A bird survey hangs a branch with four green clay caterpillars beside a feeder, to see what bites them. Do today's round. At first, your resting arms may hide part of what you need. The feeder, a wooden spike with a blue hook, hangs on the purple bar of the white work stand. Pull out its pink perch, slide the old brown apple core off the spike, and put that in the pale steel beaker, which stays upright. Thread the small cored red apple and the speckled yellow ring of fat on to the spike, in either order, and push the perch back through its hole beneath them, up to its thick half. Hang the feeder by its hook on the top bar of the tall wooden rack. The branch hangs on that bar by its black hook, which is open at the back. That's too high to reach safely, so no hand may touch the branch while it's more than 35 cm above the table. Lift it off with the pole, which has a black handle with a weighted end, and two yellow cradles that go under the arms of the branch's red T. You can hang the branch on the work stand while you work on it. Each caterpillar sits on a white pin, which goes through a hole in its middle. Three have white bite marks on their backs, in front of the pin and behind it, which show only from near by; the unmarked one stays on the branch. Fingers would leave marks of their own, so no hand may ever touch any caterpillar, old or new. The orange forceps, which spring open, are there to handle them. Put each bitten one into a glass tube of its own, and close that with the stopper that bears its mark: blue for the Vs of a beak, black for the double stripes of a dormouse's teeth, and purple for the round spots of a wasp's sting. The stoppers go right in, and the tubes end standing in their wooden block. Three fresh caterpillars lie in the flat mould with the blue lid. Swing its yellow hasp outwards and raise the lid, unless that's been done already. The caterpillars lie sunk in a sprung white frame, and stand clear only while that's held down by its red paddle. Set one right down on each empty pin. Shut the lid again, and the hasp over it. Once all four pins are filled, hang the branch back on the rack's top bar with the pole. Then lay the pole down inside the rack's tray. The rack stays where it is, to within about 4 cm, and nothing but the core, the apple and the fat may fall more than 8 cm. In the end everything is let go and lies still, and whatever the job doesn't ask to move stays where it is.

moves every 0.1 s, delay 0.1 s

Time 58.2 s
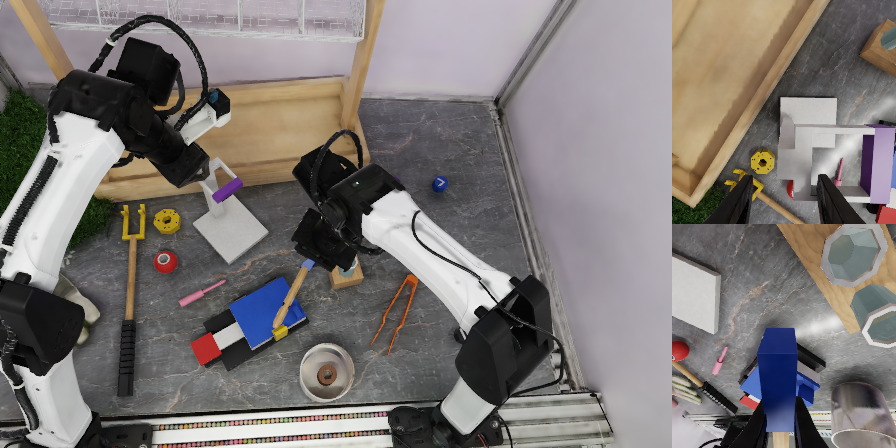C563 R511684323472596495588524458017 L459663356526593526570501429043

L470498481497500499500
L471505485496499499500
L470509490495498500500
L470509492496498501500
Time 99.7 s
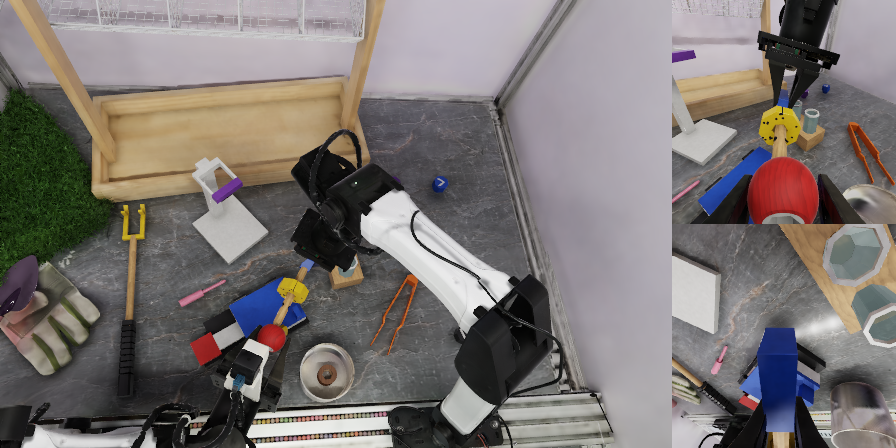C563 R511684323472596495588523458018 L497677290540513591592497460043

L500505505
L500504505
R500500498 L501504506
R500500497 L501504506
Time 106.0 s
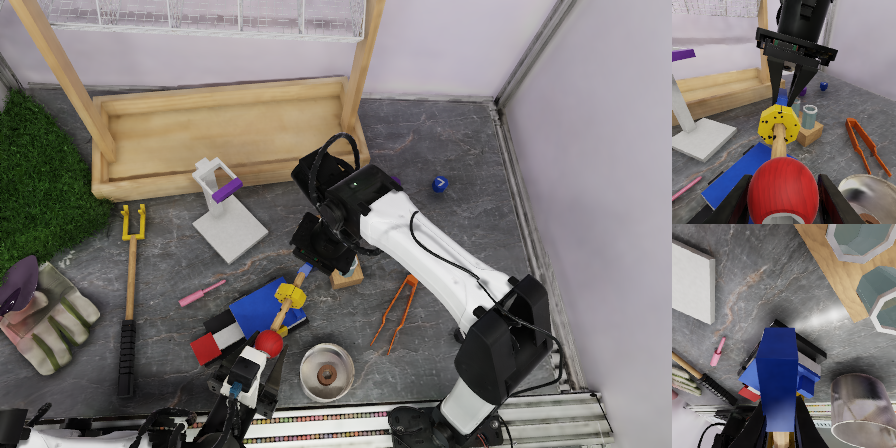C563 R510684320470595491588523458017 L496677288541513590591499459043

R506500512505502497490 L493502499
R504500510504502498490 L493502499
R502499508503501499490 L495501499
R500499506 L497501500
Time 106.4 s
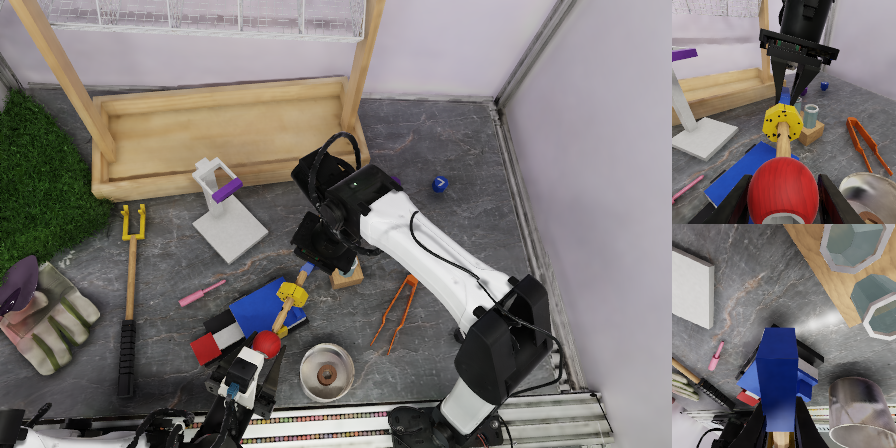C563 R511685321472596493588522458017 L495677288541513590591499459043

R500499505 L498501500
R499499504 L499502500
R499499503
hold
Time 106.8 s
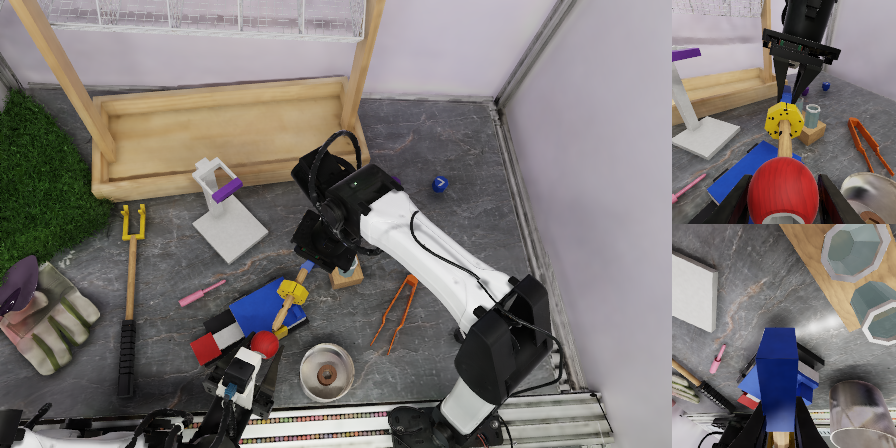C563 R511684323472596495588523458017 L495678288540513591591498460043

hold
hold
hold
L501501501501500499500
L502502503503501498500
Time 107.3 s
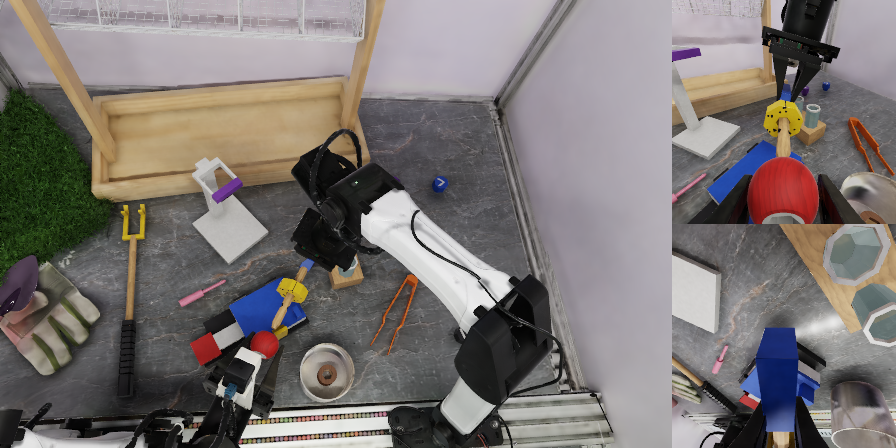C563 R511684323472596495588523458017 L494678288540513591591498459043

L502506504504501498500
L503506504505501499500
L504499503504501497500
L504493502502501495500
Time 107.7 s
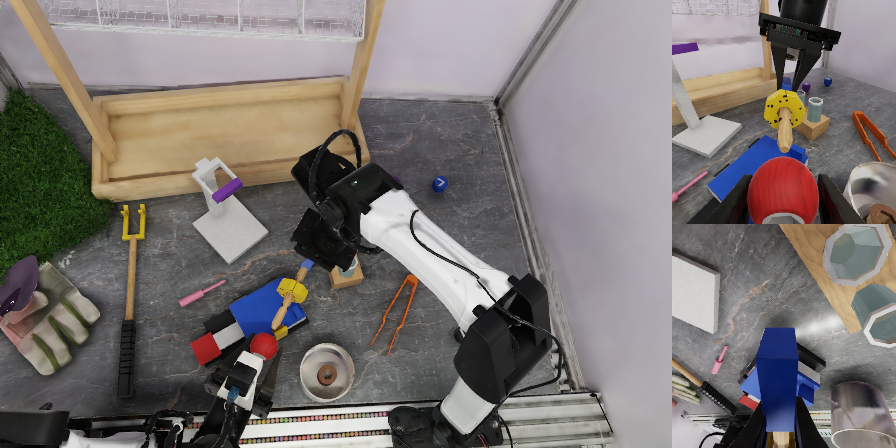C563 R511684323472596495588523458017 L494683288540512591591503459043

L505490504501501495500
L505493505501502497500
L506495507
L507497507
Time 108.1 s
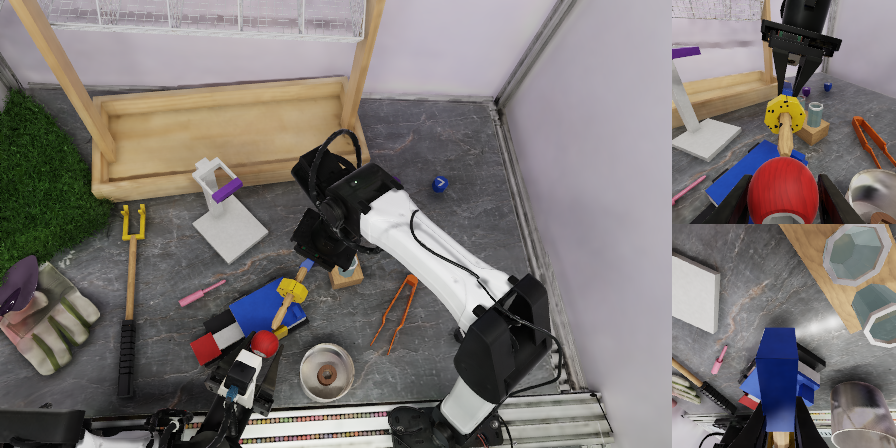C563 R511684323472596495588523458017 L494681289540509591592501460043

L508498506
L508498506
L509497506
L509497506
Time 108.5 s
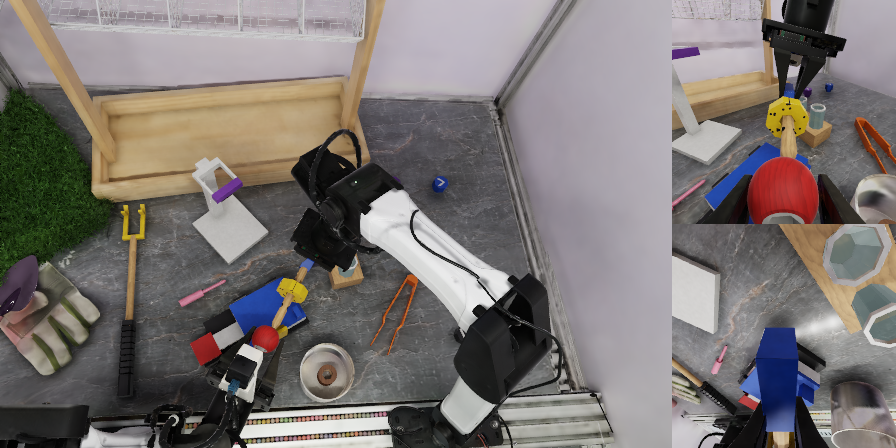C563 R511684323472596495588523458017 L495681291540510591591501460043

L510497506
L510496506
R499499498 L512495509500502498500
R498499496 L515495511500503497500
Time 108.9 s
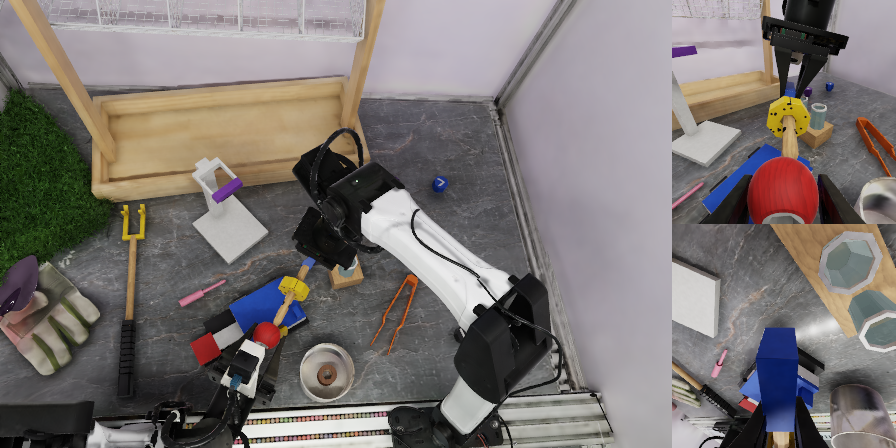C563 R512685324473596496588523457017 L495682293540510591591502459043

R498500496 L516495513500503497500
R497500494 L517495513501503497500
R495500490497499502490 L520494515501504497500
R494500488496499502490 L523492518501504496500
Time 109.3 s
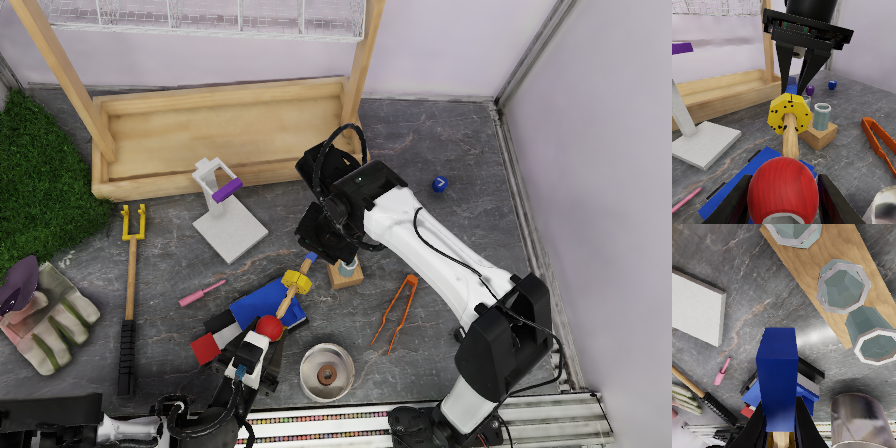C563 R513685327474597501588523458017 L496683296540511591592503460043

R493500485494498503490 L524490522501504495500
R491500480492498504490 L526488523501505494500
R489500475490497505490 L524486518501505493500
R486500470488496505490 L524484517501505493500
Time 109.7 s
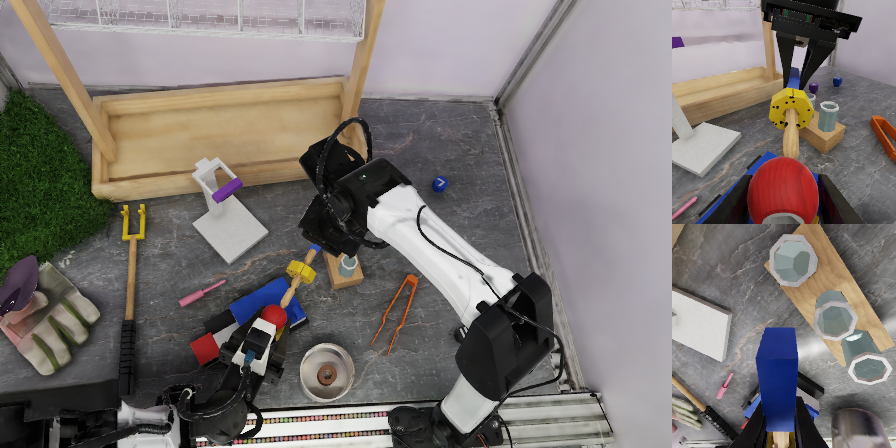C563 R515684332477597508587524457017 L497686301539513591592505461043

R484500465486495506490 L525483516502505492500
R484500464486496507490 L525482518502504492500
R482502461484495507490 L524481516502504492500
R480502458483495508490 L523480515502504491500
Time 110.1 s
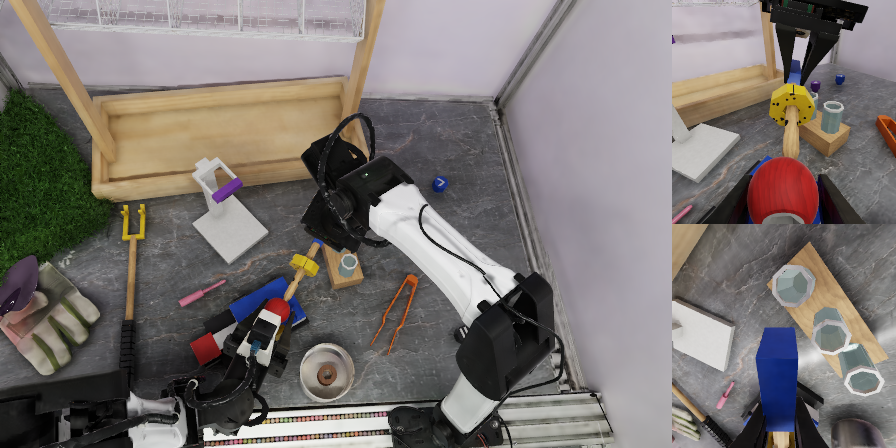C563 R516684336479597513587524458017 L499687304538514591592506461043

R479502455482495509490 L523479515503504491500
R479502454481495509490 L523479517503504490500
R478503452480494509490 L524478517503504490500
R477503450479494510490 L523477516503504489500
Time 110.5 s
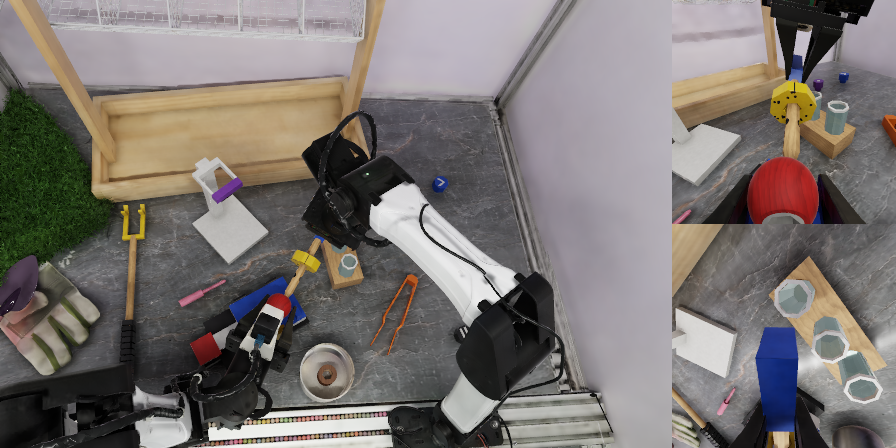C563 R517684337481597516587524458017 L499688306537515592592507462043

R476503448478494510490 L522476513503505489500
R476503447478493510490 L522476512503505489500
R475503446477493510490 L522475511503505489500
R475503446477493510490 L522475510503505489500
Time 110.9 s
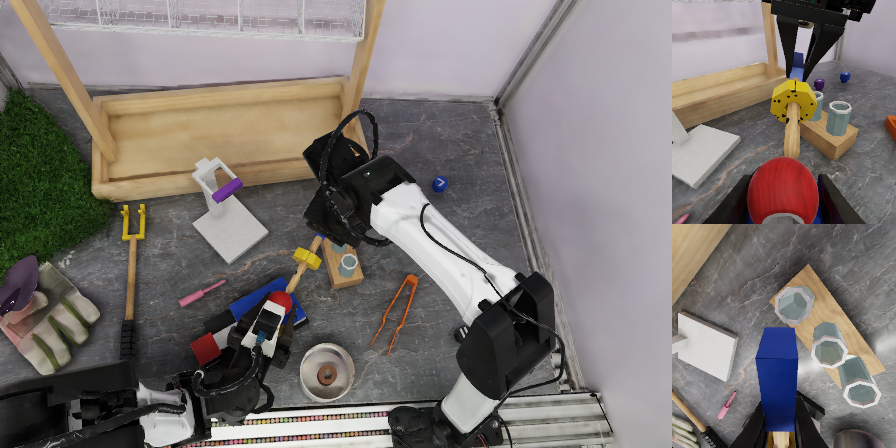C563 R517684338481597518587525458017 L499688307537515592592507462043

R475503445477493510490 L521475510503504489500
R475504445477494510490 L521475510503505489500
R475504445477494510490 L521476510503505489500
R475504445477494510490 L521475510503504489500
R475504445477494510490 L521475510503505489500
R475504445477494510490 L521475510503505489500
R475504445477494510490 L521476510503505489500
R475504445477494510490 L521475510503504489500
R475504445477494510490 L521475510503504489500
R475504445477494510490 L500500500500500500500
R475504445477494510490
R475504445477494510490
R477503448477494511490 L501498504
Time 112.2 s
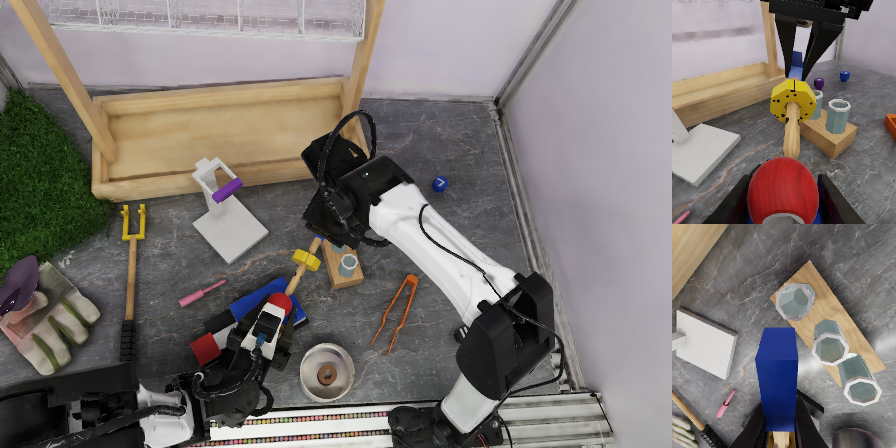C563 R517684337481597517588524458017 L499689306537515592592508462043

R478503449478495511490 L502498505
R478503449478495511490 L502498505
R478503449478495511490 L500495499500500498500
R478503449478495511490 L497492493501499497500
R479503450478495510490 L495489488501499496500
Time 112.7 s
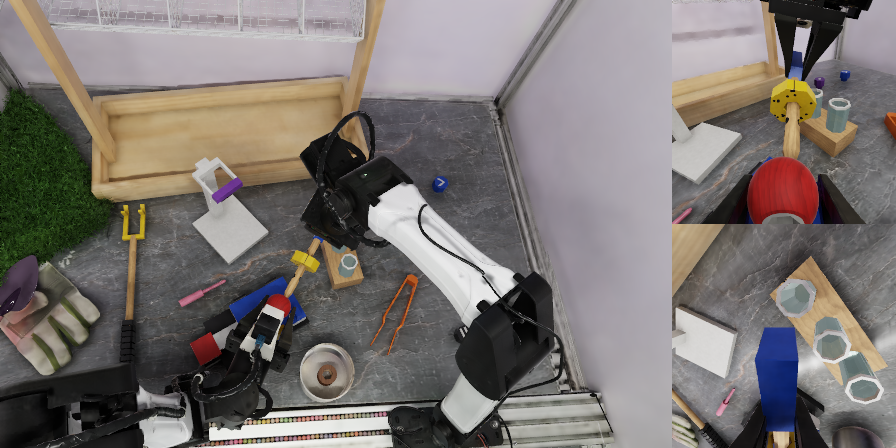C563 R516684336480597514588524459017 L498688305537515592592508462043

R480502454480495509490 L494488486501499495500
R483501459482496508490 L494487486501500495500
R486501466485497508490 L494486487501500494500
R488500472487498507490 L495486487501500494500
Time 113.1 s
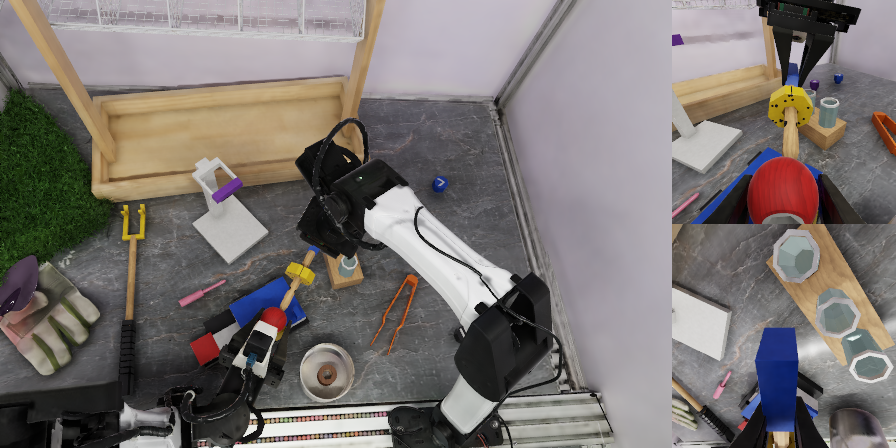C563 R513685330477597505588523459017 L497686298539513591592506460043

R490500478490499506490 L495485486501499494500
R492498484493499505490 L496487493500498494500
R494498491496499504490 L496488494500498495500
R496498496499499503490 L497489495500499495500
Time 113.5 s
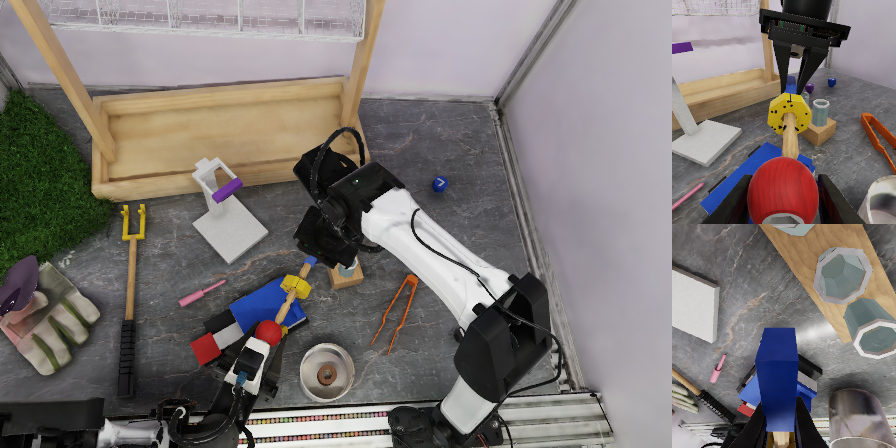C563 R512685325474597497588522457017 L495684293539511591591504460043

R497498498 L498489494500499495500
R499498501 L499492497500499496500
R501497505 L500492498500500496500
R502497507504500500490 L501492497500501496500
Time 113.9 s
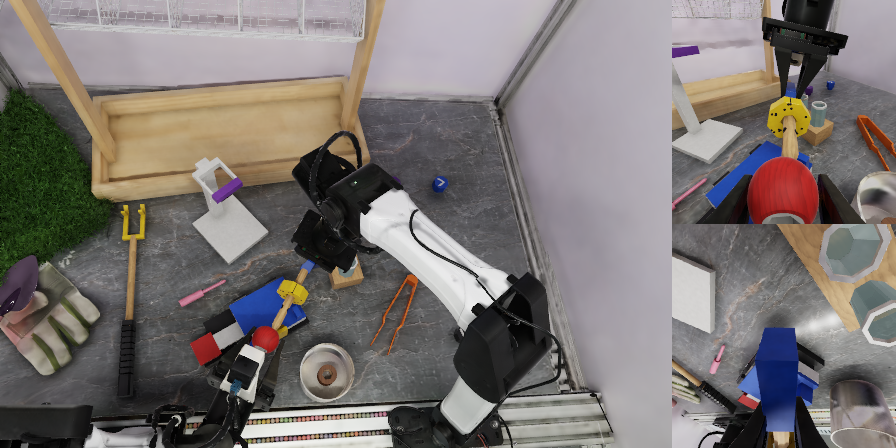C563 R511685322472596493588522457017 L495682291539510591592503460043

R502497507504500500490 L501491495500502496500
R503497508504501499490 L502490493500502495500
R504498510505501499490 L502491494500502495500
R504498511505501498490 L502492496500501496500
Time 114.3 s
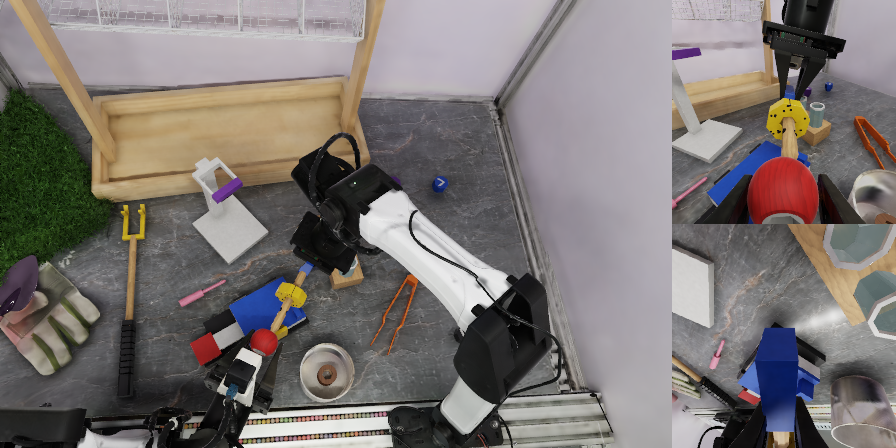C563 R510685321471595491588523458017 L494681289540509591591502459043

R505499513506501498490 L502493498500501497500
R505500513506502498490 L502494500500501497500
R505500513505502498490 L502495500
R505500511505502498490 L502495500
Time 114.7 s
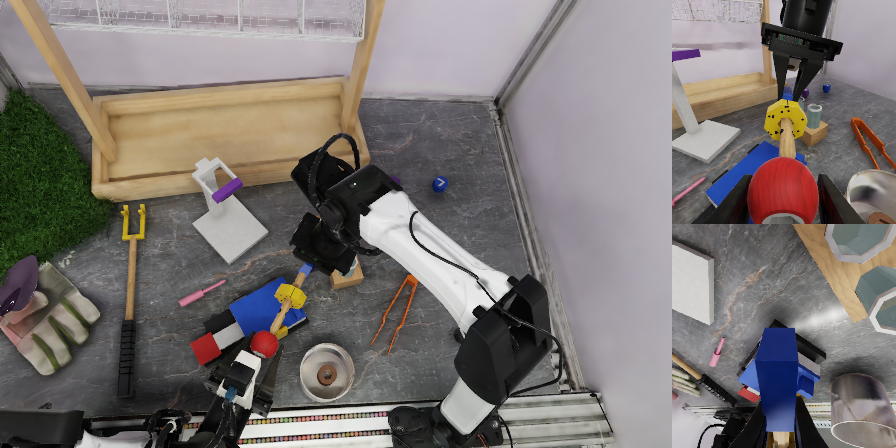C563 R510684321471595491588523458017 L494680289541509591591501459043

R504500510504501498490 L502495500
R502500507503501499490 L502496500
R501500505 L501496500
R501500503 L501497500
